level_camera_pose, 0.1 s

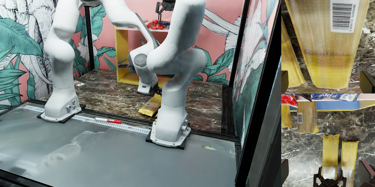R 158 127 1322, -3 100 5, 92 4 -39, 85. L 90 530 1147, 27 80 53, -89 0 45, 85. Camera 598, 0 41 91, 100 0 0
R539532581497600505592504461085 L523632537527580553411500545085

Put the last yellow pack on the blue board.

R541534579497600505592505461085 L523632537526581553411500545085
